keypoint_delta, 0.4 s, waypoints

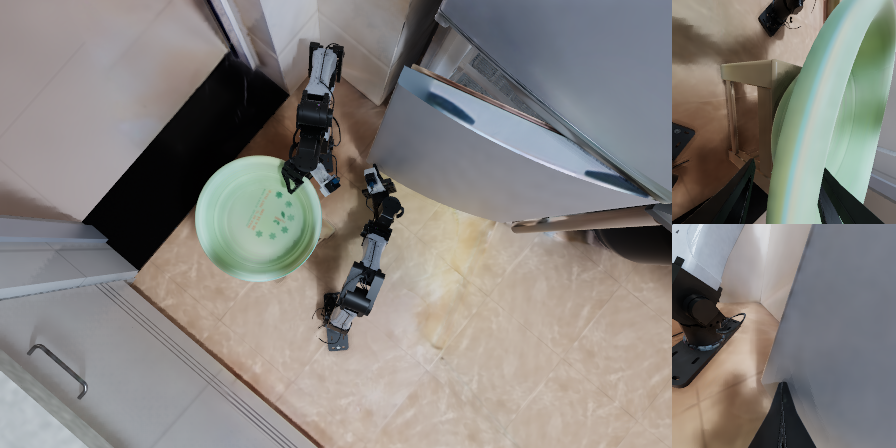R 136 1413 252, -14 26 96, 93 -29 21, 0. L -102 1218 169, -27 76 -59, -56 -63 -54, 59. Camera 1529, 1 100 5, 100 -1 0

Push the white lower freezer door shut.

R505493558588455511587453495 L500500500498497498502503503
